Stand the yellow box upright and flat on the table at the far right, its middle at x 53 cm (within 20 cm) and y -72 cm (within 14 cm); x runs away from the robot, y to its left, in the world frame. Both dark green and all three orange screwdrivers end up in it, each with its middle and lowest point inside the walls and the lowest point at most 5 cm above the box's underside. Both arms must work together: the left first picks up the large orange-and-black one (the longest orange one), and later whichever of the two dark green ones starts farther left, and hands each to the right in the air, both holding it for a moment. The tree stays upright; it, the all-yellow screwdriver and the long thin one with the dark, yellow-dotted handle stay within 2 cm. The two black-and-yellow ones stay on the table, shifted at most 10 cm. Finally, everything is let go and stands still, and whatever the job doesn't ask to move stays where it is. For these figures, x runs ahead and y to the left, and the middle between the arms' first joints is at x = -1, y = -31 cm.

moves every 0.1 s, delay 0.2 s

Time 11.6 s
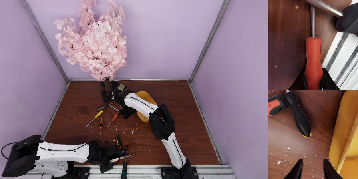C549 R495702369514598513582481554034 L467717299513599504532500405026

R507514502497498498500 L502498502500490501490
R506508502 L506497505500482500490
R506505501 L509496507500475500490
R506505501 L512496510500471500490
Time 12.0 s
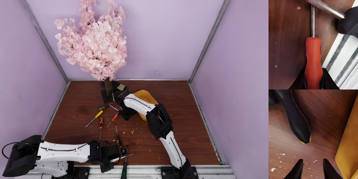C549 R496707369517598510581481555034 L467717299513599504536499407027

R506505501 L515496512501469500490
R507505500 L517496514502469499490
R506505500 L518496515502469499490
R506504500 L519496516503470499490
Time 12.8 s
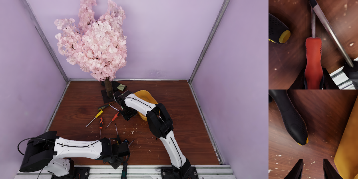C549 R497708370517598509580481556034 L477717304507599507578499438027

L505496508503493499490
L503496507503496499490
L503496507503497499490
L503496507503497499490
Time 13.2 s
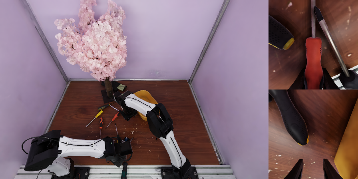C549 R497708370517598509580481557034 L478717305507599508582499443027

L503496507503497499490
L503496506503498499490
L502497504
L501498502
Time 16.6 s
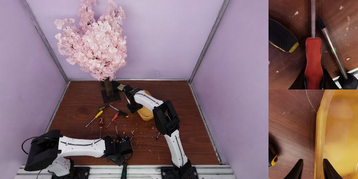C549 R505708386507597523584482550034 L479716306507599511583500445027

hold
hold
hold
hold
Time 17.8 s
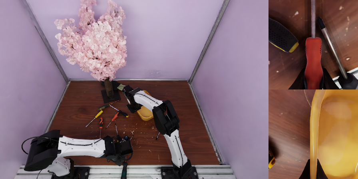C549 R505709386508597523584481550004 L479716306508599511583500445027

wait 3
L497496500
L495491500
R501495497498500499497 L498478503500500495490
R503491495497500499497 L500468506500500491490
R505481495497500498497 L512458520500497482490
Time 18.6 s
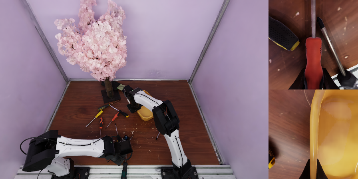C549 R505709386508597523584481550004 L479714306509599511583499445027

R506472495 L522454531499494476490
R514462499499501500497 L534456549496489470490
R522455502500502501497 L543460561494486466490
R541454506501505501497 L550461570492484462490
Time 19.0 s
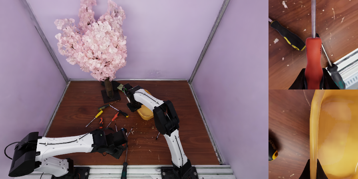C549 R506703385510597521584481551004 L482699315529595512586480453027

R555452508503508502497 L554461573491485461490
R568457509504509503497 L555464574488486461490
R574464510505510503497 L553463575487486460490
R577480508504510502497 L548466570487488463490
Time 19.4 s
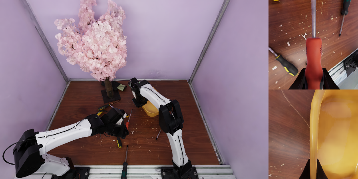C549 R518695389511597519587481545004 L491689336553583515583452472027

R575492509504510501497 L542469564489490467490
R570504510504509501497 L533477548492494475490
R566510512505509502497 L525485535495497482490
R556514510506507502497 L517491520498499488490
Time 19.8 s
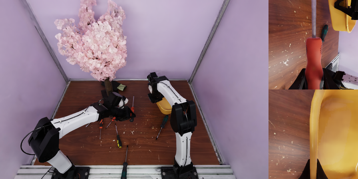C549 R545691392514597518593481531004 L502681358573566516568427493027

R547516509506506501497 L513494512500500492490
R531511506505504501497 L509496508501501494490
R519505505505502501497 L508498507501501495490
R508499505505500501497 L508498508502501495490
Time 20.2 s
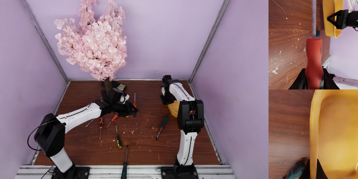C549 R566700393516598515596481520004 L505679363578560516561421498027

R502498502504499501497 L508498508502501495490
R499495502503499501497 L506499507502501496490
R499494501503499501497 L504498505502501497490
R499494501503500501497 L502497503
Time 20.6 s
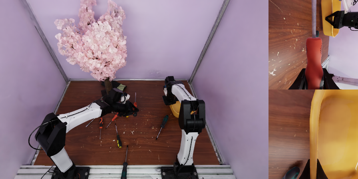C549 R569702394516597516596481518004 L506679364580558515559419498027

R499494501503500501497 L502497502
R499494501
R500493500
R500493501 L499502499
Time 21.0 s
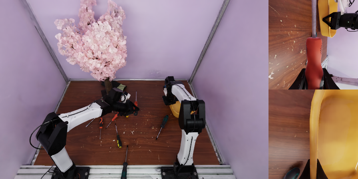C549 R568702394516597516596481519004 L507678365582556516557418496027

R500495501 L499503499
L499503499
L499503499
L499503499
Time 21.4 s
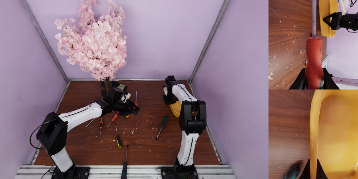C549 R568700394515597519597481518004 L507678366582555516557418496027

L499502499
L499503499
L499503499
L499503499
L499502499
L499502499
L499502499
L499502499
L499502499
L499502499
L499502499
L499502499
R501505502501500500497 L499502499
R500508504 L499502499
R500515504
R500520504
R500523502
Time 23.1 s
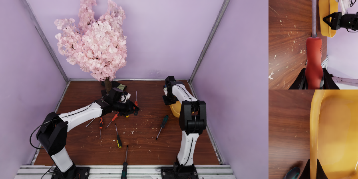C549 R568701394515597519597481518004 L507678365581556516557418496027

R500523501
R500518502499500500497
R500514502
R500510502
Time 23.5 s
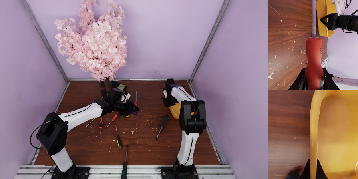C549 R568706394515597519597481518004 L507678365581556515557418496027

R500508501
R500507501
R500507501
R500506500
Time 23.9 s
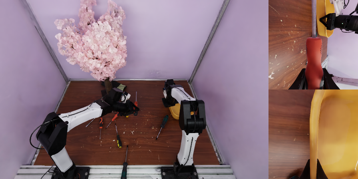C549 R568707394515597520597481518004 L507678365581556515557418496027

R500505500
hold
hold
hold
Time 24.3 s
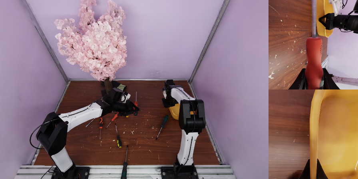C549 R568708394515597519597481518004 L507678365581556515557418496027

R500501500500500500531
R500501500500500500531
R500501499500500500522
hold
R500501498
hold
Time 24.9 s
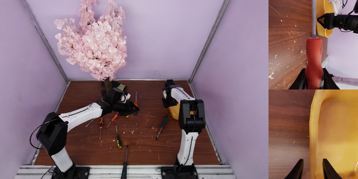C549 R568709395515597519597481518033 L507678365581556516557418496027

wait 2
R500495499
R500491498501500500500
R499480497503500501500
R497469497505500502500
R487455494507501508500
R478444492508502514500
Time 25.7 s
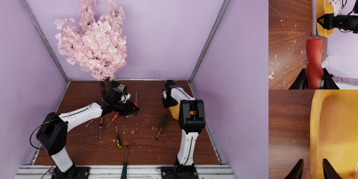C549 R568709394515597519597481518033 L507678365581556516557418496027

R460442488507504526500
R445444486504505535500
R430447484501506544519
R421448482498506550519
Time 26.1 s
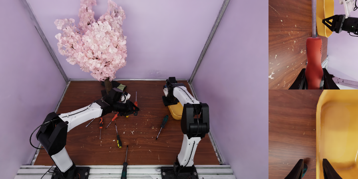C549 R563697391503597523599493515033 L507678365581556516557418496027

R415448480496505554511
R411446480496504556500
R412446478494502555500
R414448477493501554500
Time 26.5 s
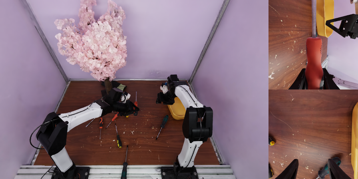C549 R545687387464591522593536506052 L507678365581556516557418496027

R425453479494499547500
R434458480495498541500
R452464484498498530500
R465470487500497522500
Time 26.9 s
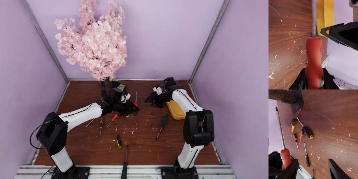C549 R523681380428568516568573495052 L507678365581556516557418496027

R478472493502497514500
R485475496504497510500
R489477497505497507500
R490479496505497505500
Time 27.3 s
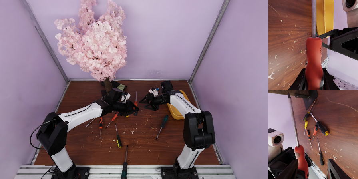C549 R514678376417555513554584490052 L507678365581556516557418496027

R491480495505497505500
R491481495505497504500
R493483496504497504500
R496489497503498503500
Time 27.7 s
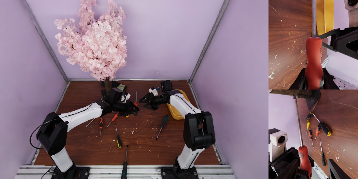C549 R513676376416553513552585491052 L507678365581556516557418496027

R499496500
hold
hold
hold
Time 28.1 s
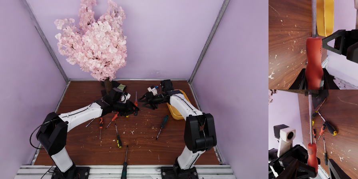C549 R512673375414549513549587495052 L507678365581556516557418496027

hold
R496501502501500499500
R492502503503499499500
R485506504504498499500
R480510504503498499500
R480515504
